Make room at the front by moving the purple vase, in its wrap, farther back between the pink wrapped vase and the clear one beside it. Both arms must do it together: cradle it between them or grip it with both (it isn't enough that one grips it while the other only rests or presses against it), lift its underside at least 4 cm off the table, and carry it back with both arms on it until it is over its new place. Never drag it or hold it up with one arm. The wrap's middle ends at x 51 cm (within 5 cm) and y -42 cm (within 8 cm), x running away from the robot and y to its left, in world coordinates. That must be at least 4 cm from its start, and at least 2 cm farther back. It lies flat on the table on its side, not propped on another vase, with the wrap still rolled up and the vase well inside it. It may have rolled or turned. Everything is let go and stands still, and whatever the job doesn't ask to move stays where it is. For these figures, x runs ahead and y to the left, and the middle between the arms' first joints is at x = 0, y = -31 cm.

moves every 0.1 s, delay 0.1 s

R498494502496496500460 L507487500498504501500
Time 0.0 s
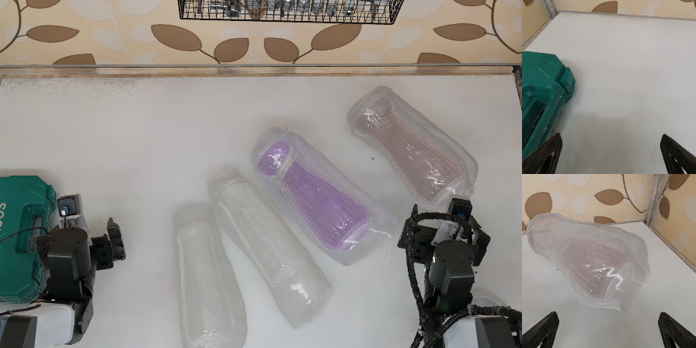C561 R581757376520530593598502479095 L420767374486551585599500516095

R495488503492492501460 L513473500496508502500
R487477510487484501460 L532454501493515503500
R481471516482478501460 L551442503491521504500
R473481517476474501462 L568454498485525506500
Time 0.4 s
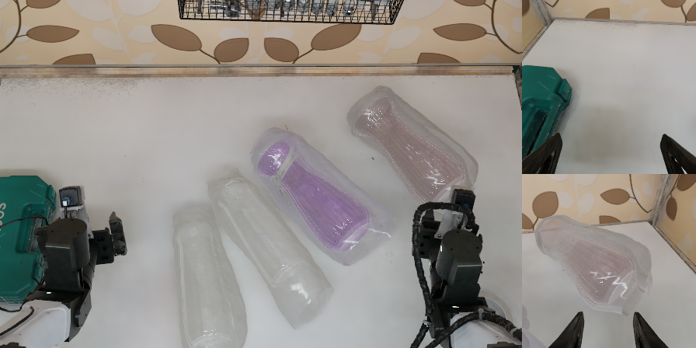C561 R580748380511535593599502488028 L428753376494551586600501506095

R467496513470471501481 L573474490480526507500
R463509509467470501500 L574493484477525509500
R462514509466470501500 L574500484477524510500
R462516508467470502500 L576504486479524510500
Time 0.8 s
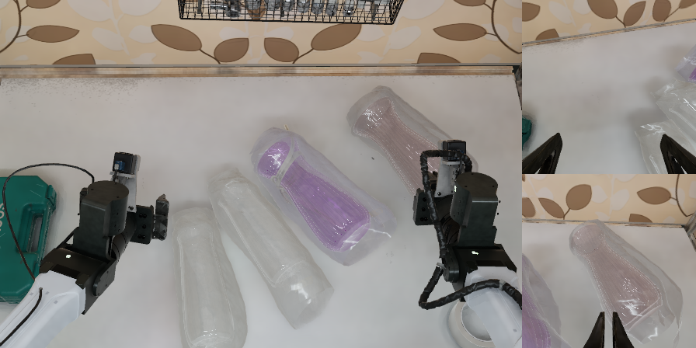C561 R571741388488556582599502513008 L454742377514563576597505477095

R462513508468470502500 L576502488481524509500
R461512507470470502500 L576503489482524508500
R461510506471470502500 L577503490483524508500
R460512503471470503500 L578506490484524508500
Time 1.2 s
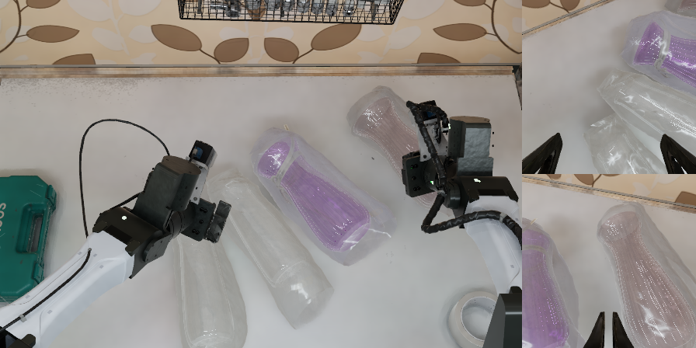C561 R562743397470575559593509536008 L481741376527576559588506453095

R459512501470470503500 L578508489484524508500
R462513497472472503500 L568510489485523507500
R466512492473474503500 L559510489486521507500
R473511485477479503500 L541509488488516506500
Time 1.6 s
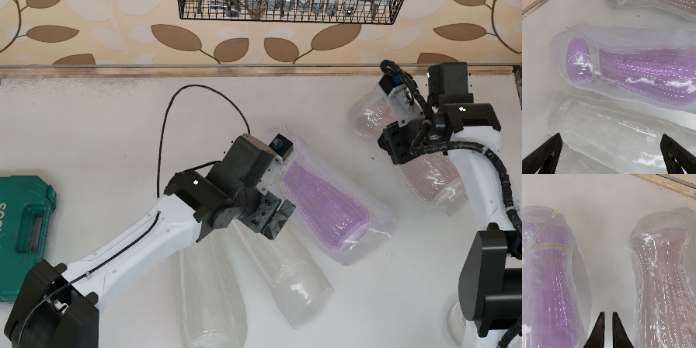C561 R553745406458585532581519555008 L507743376535584541574502433095

R478509482480484503500 L530508489490513505500
R485506477485489503500 L514506488493509504500
R489503479489492503500 L505504491495506503500
R491502482492495503500 L500502493497504502500
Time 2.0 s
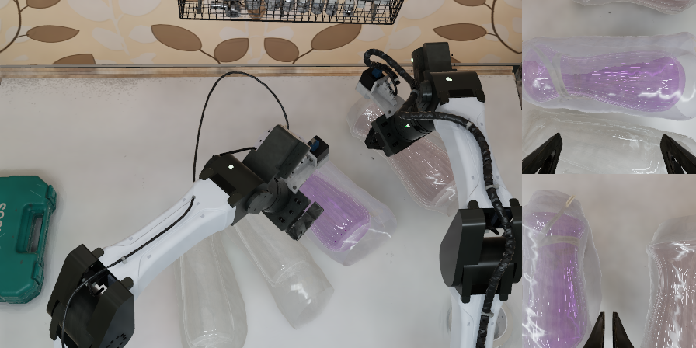C561 R549747404455588516575527561008 L514745375535588532568500427095

R492500488495496503500 L501500496498503501500
R492500492496497503500 L502499497
R492500494497497503500 L502499498
R493500495498497503500 L502499499
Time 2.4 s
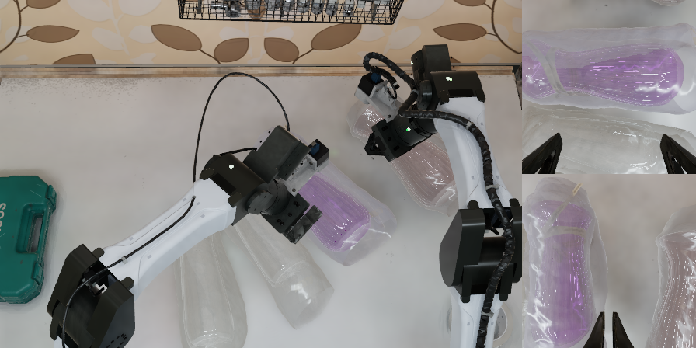C561 R549746402454588513573529561008 L514745374535588531567499426095

R494501496498498502500
R497501498
hold
hold
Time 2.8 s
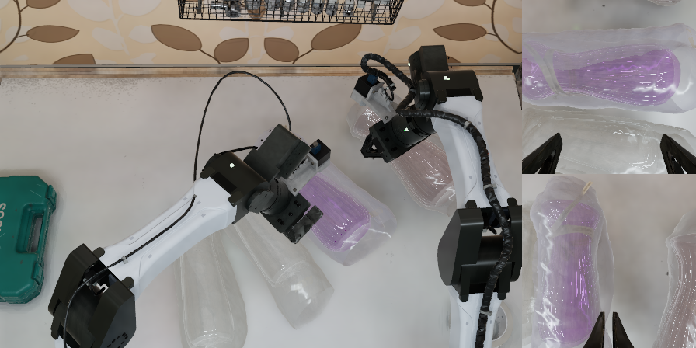C561 R547747401452587510572532562008 L514745373535589530566499425095

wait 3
R500507500499500497500 L499509499499500502500
R499514500497500494500 L497518497497501504500
R498527498495500491500 L501530501497502504500
R499537496494500488500 L505539504496502505500
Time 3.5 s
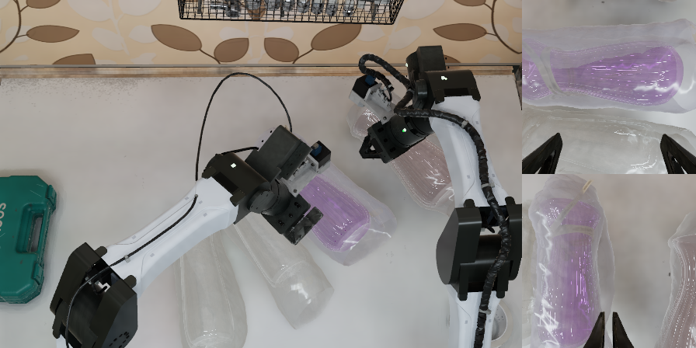C561 R546749401454588508571531563008 L514748373534590528565499424095

R502542494493501487500 L502542501496503505500
R505544494494503487500 L498538498496503505500
R507541497496503490500 L491520492496502506500
R507536500497503492500 L485509488495501508500
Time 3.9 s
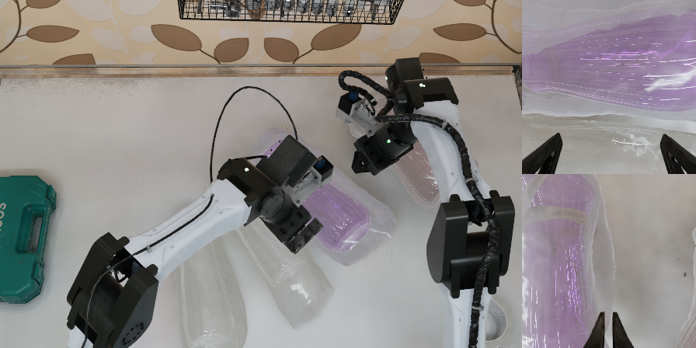C561 R544760398462592501573529562008 L514760373529593523564499423095

R506531503499503494500 L484508488494501508500
R505529503500502495500 L483510487494501508500
R504528500499502495500 L493519495498500503500
R503527500499502496500 L503527503502500498500
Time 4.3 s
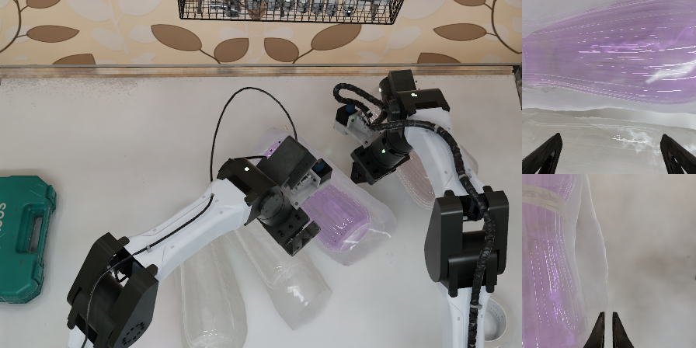C561 R545768398464593500574528561008 L513760372527594521563499423095

R503520501500502496500 L503526503
R503520500499502497500 L501528501
R502521499498502499500 L498530499498500503500
R500519498495502502500 L502527502498500504500
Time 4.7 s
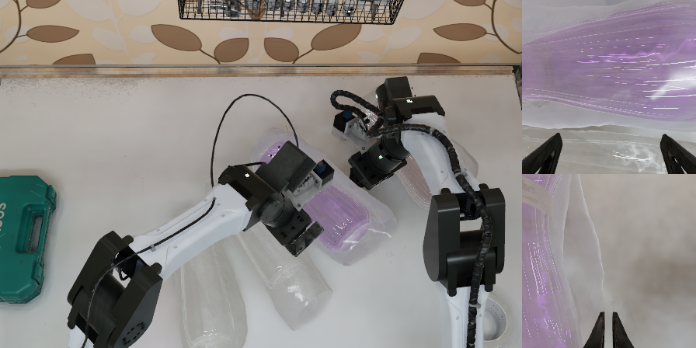C561 R545772398465593500574528561008 L516764375532591524563499422095

R499516496492502505500 L503523503497500504500
R498510497492502507500 L504518504497499504500
R498504498494502506500 L502514503498499504500
R496503494493501506500 L502511503499499503500
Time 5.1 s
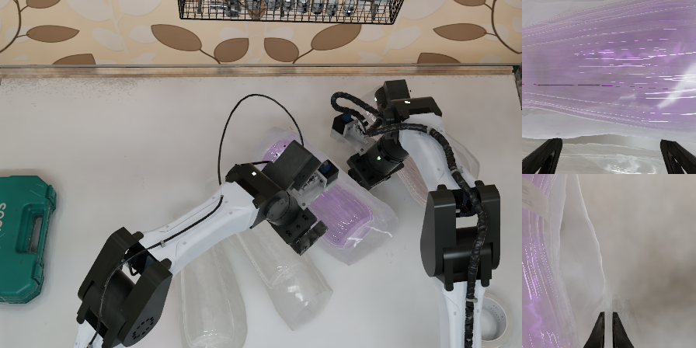C561 R544775399460592497573534559008 L518766376531592522563498422095

R495501491492501507500 L503509503
R492500490491500508500 L503507504
R491499488490500509500 L504505505
R489499487489500510500 L506504506502499500500
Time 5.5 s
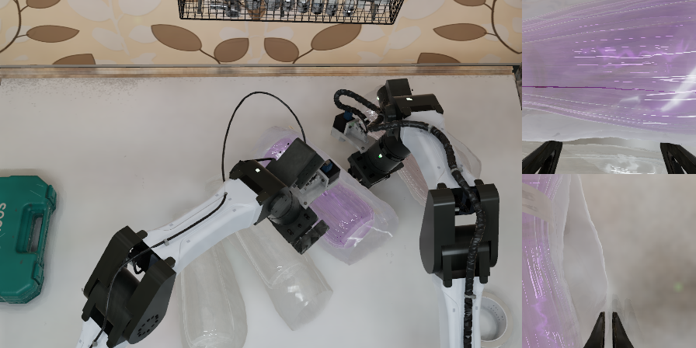C561 R543775399457590493572539558008 L518766376529593521563498422095

R490499487491500509500 L506504506
R491500487492500507500 L506503506503499499500
R492500488493500506500 L506503506503499498500
R492500488493500505500 L506503506503499498500
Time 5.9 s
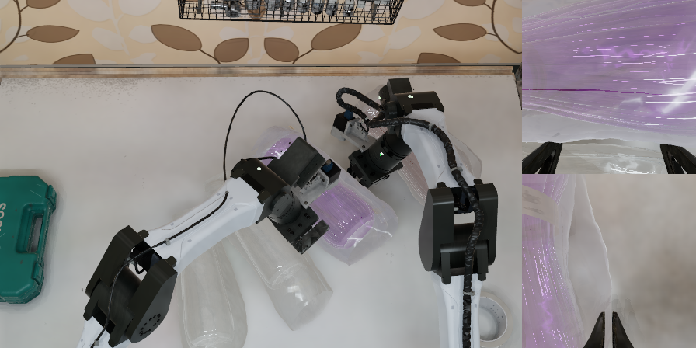C561 R542775398454588491570543557007 L518767376528594520563498422095

R493500488493500505500 L506503506503499498500
R493500488494500505500 L506503506503499498500
R493500489494500504500 L506503506503499498500
R494501489494500503500 L506503506503499498500
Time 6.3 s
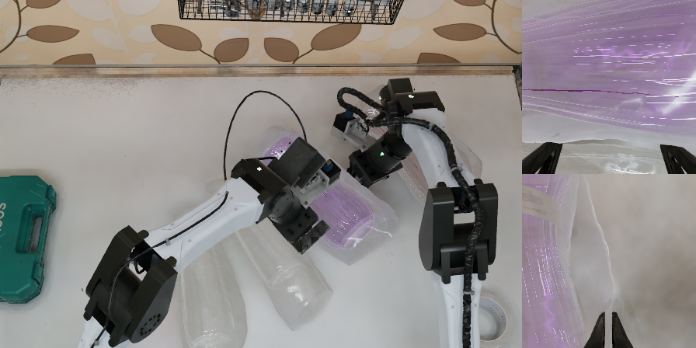C561 R542774398452587490570545556007 L518767376528594520563498422095

R495501489495500503500 L506503506503499498500
R495501490495500502500 L506503506503499498500
R495501490495500501500 L506503506503499498500
R496502491496500501500 L506503507503499498500
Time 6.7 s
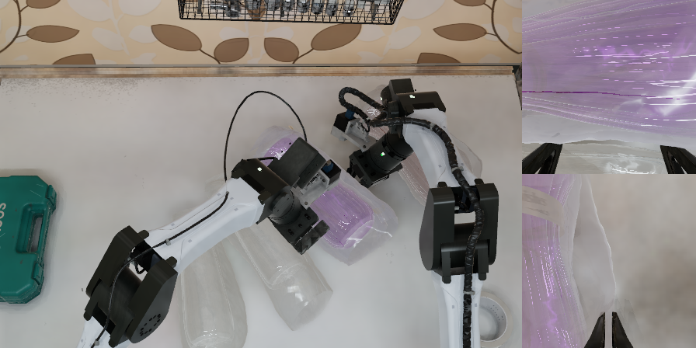C561 R542774398451586490569546556007 L518767376528594520563498422095

R496501491496500501500 L506503506503499498500
R491498488495499503500 L509501510504499496500
R486494486494499504500 L512499513506499495500
R482489484494498505500 L516493518508499492500
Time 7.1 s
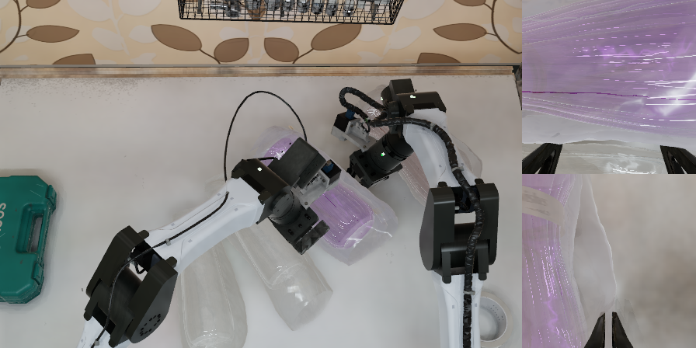C561 R542774398450586490569547556007 L518767376528594520562498422095

R478485482493498507500 L521487522511499490500
R476478480493498508500 L525477527514499487500
R473472479492497509500 L529468531516499485500
R473466480493497509500 L531460533517499483500
R473460480493498509500 L532452534518499482500
R473459480493498509500 L532444534518499482500
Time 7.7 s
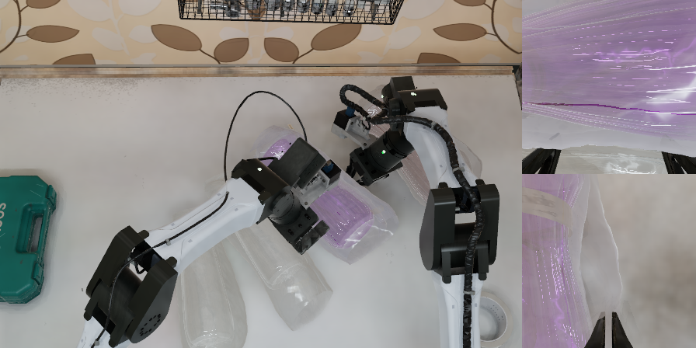C561 R541771398449586489568547556007 L518767376528594521562499422095

R473463480493498509500 L532444534518499482500
R473460480493498509500 L532438534519499482500
R473466478492498509500 L532444533518499481500
R473462478492498509500 L531440532518499481500
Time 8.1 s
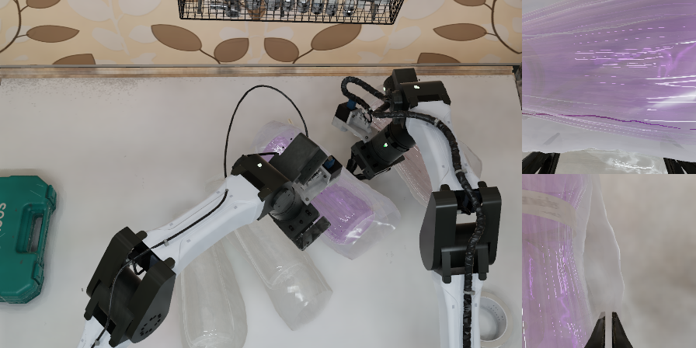C561 R541766399449586491568547557007 L518763377527594522563500422095

R472458478492498509500 L530436532517500481500
R472462478491498509500 L530438532517500481500
R471460478492499511500 L529436532517500481500
R471461477492499512500 L528438530517500481500
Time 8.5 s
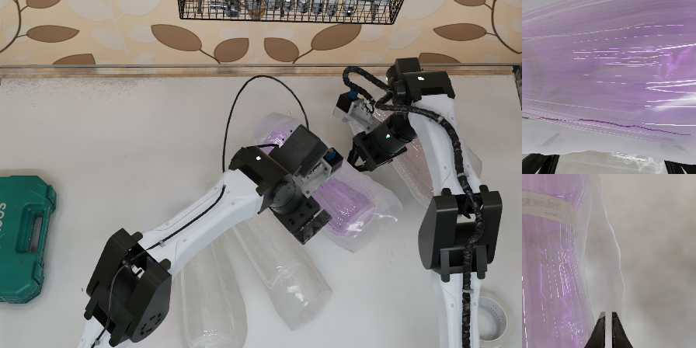C561 R541759401449586493568545558007 L518758378528593523563500423095

R471463475491500513500 L528439528516500482500
R472463475491500512500 L529441528517501481500
R473468474490500511500 L530446527516501481500
R475470474490499510500 L531451527517501480500
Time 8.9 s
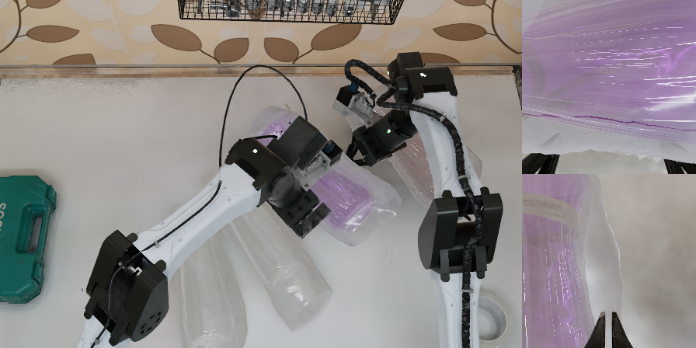C561 R540756401446584494567547558007 L517754378527593523564501423095

R475471473490499510500 L531452527516501481500
R475474472489499510500 L531453527516501481500
R475475472489499510500 L532453526516502481500
R476476472489499509500 L532454526516502481500
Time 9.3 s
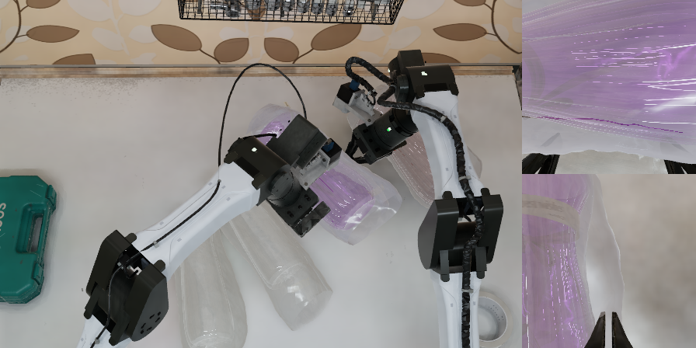C561 R540755401445583495566547558007 L516753378527594523564501423095

R476476472489499509500 L532455527516502480500
R476476472489499509500 L533455527516502480500
R472476478490500511500 L529453531517502480500
R468475484492501514500 L525451536517502480500
R461475492493503518500 L519450543518502479500
R456476499495504521500 L517449547519503478500
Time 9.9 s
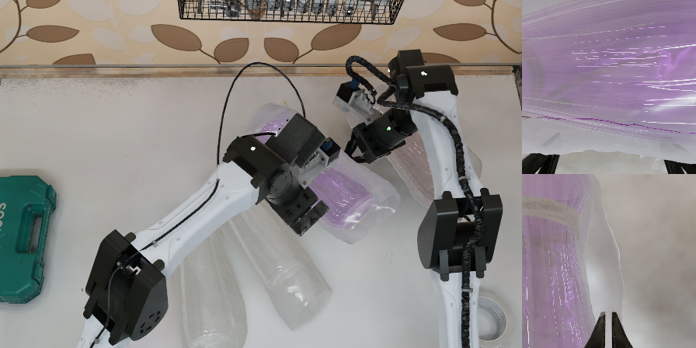C561 R538755402443582495566550556007 L515753379527594523563501423095

R451476507498504522500 L514452553520503478500
R449477512501504523500 L512456555520502478500
R452482511501502519500 L515464552520502479500
R455487508501500516500 L519473547520502480500
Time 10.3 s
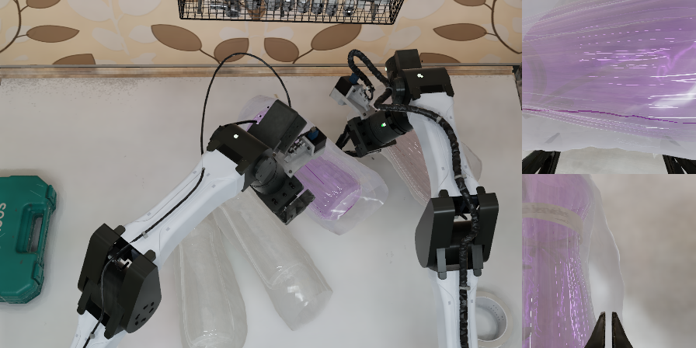C561 R533756408433575500564557551007 L509753385530593522563499422095

R460498501499497511500 L524485541518502482500
R463506495498495508500 L527491538517502484500
R467503493499494507500 L531486538517502485500
R469501493500493506500 L534482539517502485500
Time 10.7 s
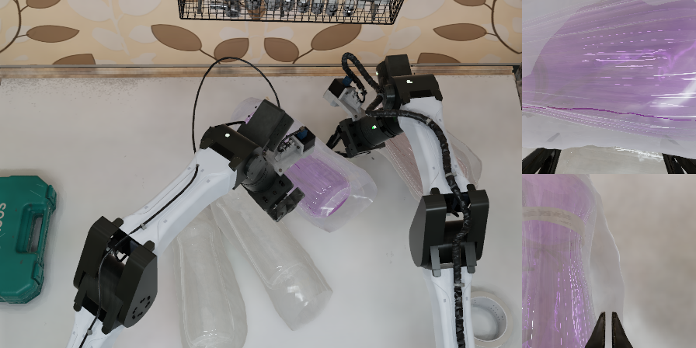C561 R531764410432573499564559549007 L507760388529593521563498423095

R470500491500493505500 L533481536517502485500
R470498489500493504500 L532477534517502485500
R471493488500494504500 L531472533518502484500
R471492488500494503500 L531473532517501484500
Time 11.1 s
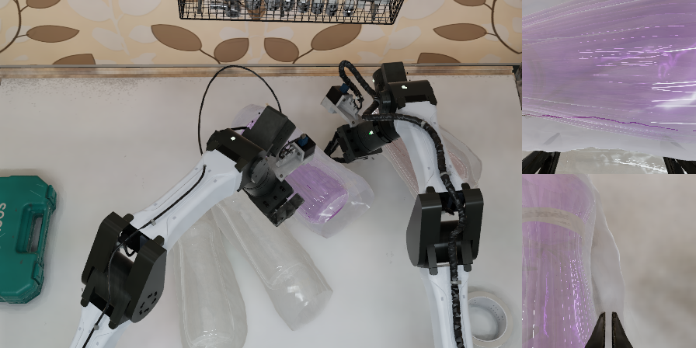C561 R530770410432574497564560548007 L507766388526595519563498422095

R472492488499494503500 L531475531516501484500
R473492487499494502500 L530478530516501484500
R473494487499494502500 L530481530515501485500
R474496487499494501500 L529483528515501485500
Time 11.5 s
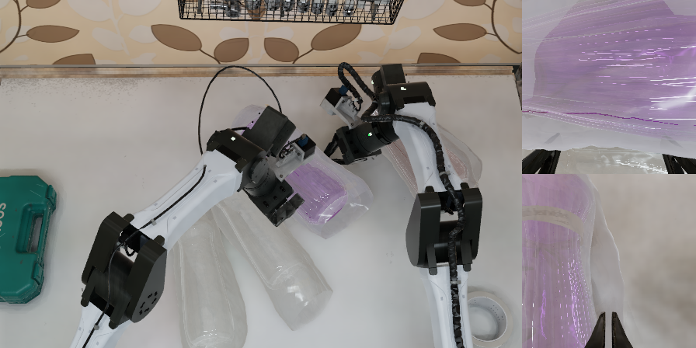C561 R530771410432574497564560548007 L507766388526595519563499422095

R474499486498494501500 L528485528514501486500
R474499486498494501500 L528485527514501486500
R474498486498494501500 L528484527514501486500
R474498486498494501500 L528484527514501486500
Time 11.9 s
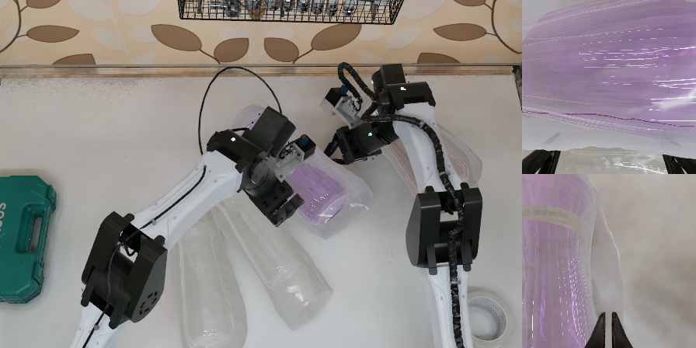C561 R530771410433574497564560549007 L507767388526594519563499422095

R474498486498494501500 L528484527514501486500
R474498486498494501500 L528484527514501486500
R474498486498494501500 L528484527514501486500
R474498486498494501500 L528484527514501486500
R474498486498494501500 L528484527514501486500
R474498486498494501500 L528484527514501486500
R482499490498495501500 L520488520510501490500
R489499495499497501500 L512492512507500493500
R496500499502498497500 L505496505504500496500
R504500503505500494500 L497500497500500500500
R507498507509500490500 L496495496
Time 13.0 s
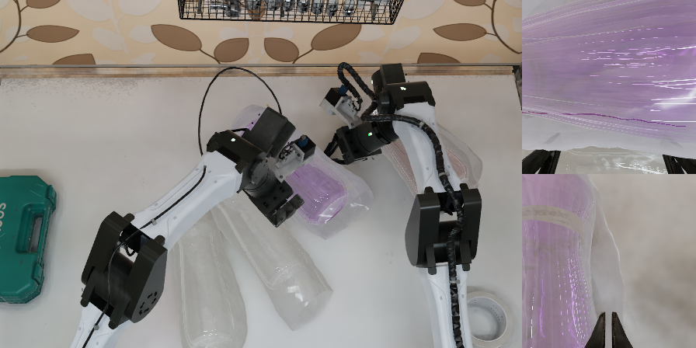C561 R531772410433574497564560549007 L507767388526594520563499422095

R511493510512501486500 L494491495
R514475516517502487500 L492481493501500499500
R516460522521503489500 L490471492
R517441524522506495500 L488456489502500498500
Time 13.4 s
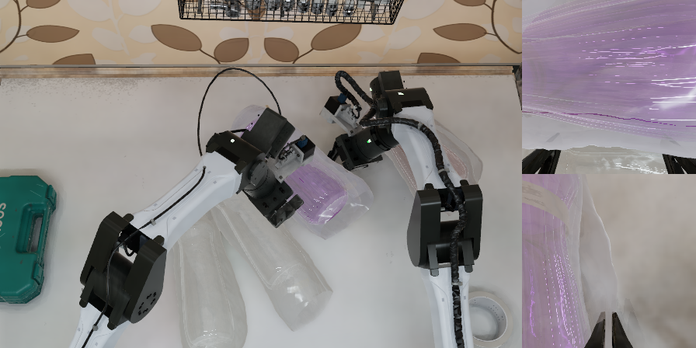C561 R532774408437577497566557549007 L507766388527594520563499422095

R518428525522508501500 L487442487502499497500
R521424521520510505500 L489433483503499497500
R524424517518510508500 L490430480502499496500
R526439514515509506500 L491441481501499497500
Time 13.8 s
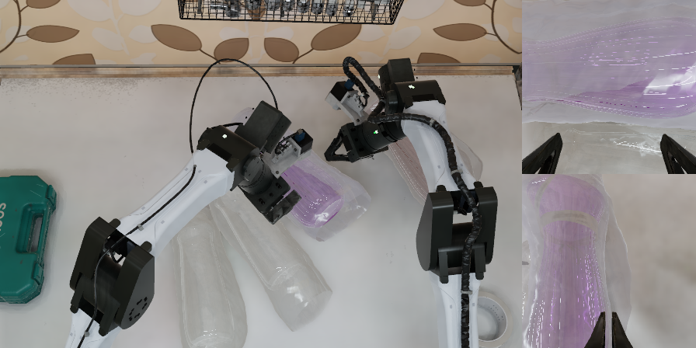C561 R533757407431573505564558550007 L505754386529593523562500422095

R526452514513507503500 L491455480
R520468514511506499500 L492471482
R516478514510505497500 L492480484
R514480515512504496500 L492483487
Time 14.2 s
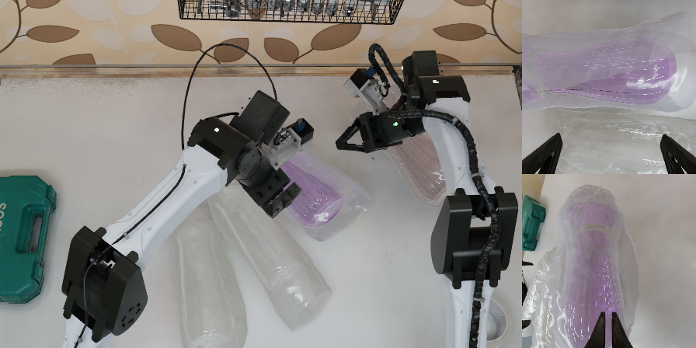C561 R536750407427568507562562548007 L505747384530593523562500422095

R515480516512504495500 L492483489
R515481516512504494500 L493482490
R515480517513504494500 L493482491
R514481516512504494500 L494483492
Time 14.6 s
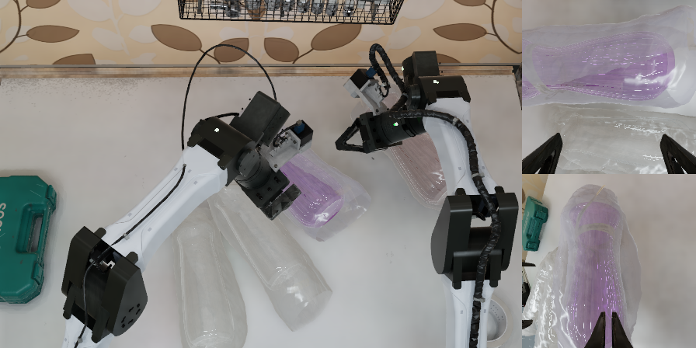C561 R536749407426567508562562548007 L504746382529593522563499422095

R513485515511504494500 L496487495
R509494512507503495500 L498494497
R505502508503501497500
R501507504 L500504501
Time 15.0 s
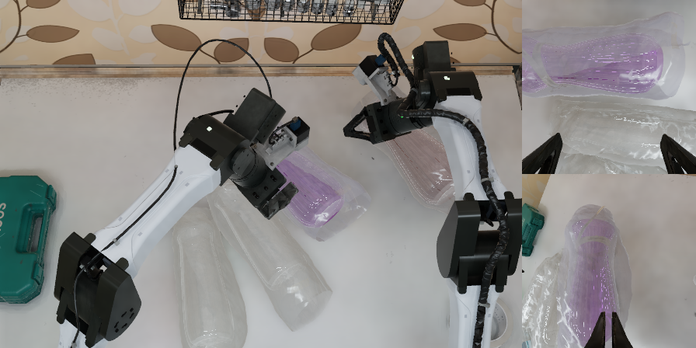C561 R539744411430569517566554552007 L504741381530593523563499422095

R500506502 L500503501
R499508501 L500503501
R499509500 L500503501
R499509500 L501503501
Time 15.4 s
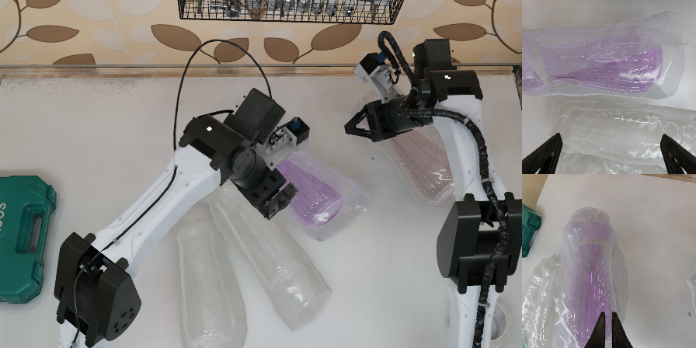C561 R539743411430569519566553553007 L504741381530593523563498422095

R499509499 L501503501
R499506499 L501503501
R499502499 L500503501
R499499498 L500503501
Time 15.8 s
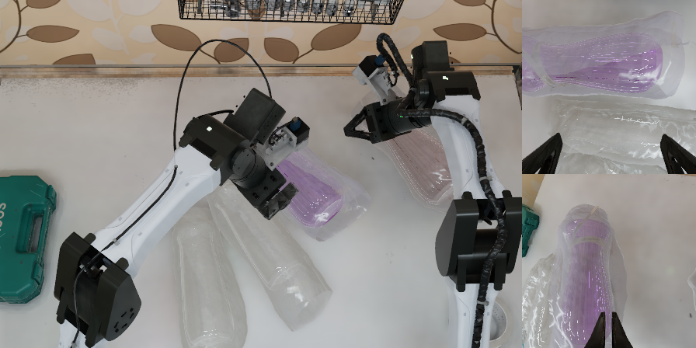C561 R539746412430570517566554552007 L504741381530593523563498422095

R499498498 L501503501
R499499498 L501503501
R499499498 L501503501
R499499499 L500503501
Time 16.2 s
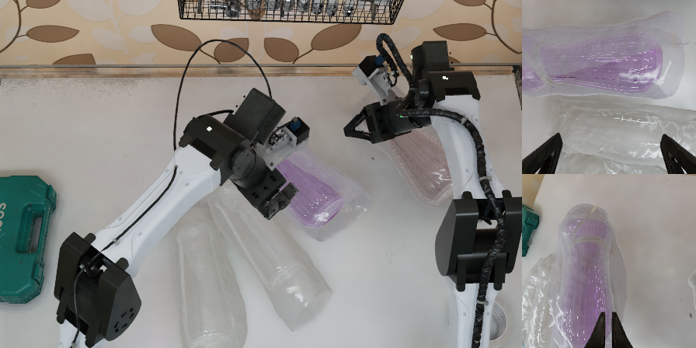C561 R539746411430570517566554552007 L504741381530593523563498422095

R499498499 L500503501
L501502501
L501503501
L500502501
hold
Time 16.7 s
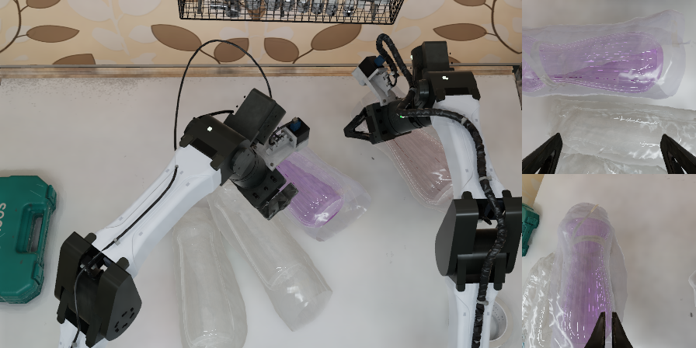C561 R539746411430570517566554552007 L504742381530593522563498422095

hold
hold
hold
hold
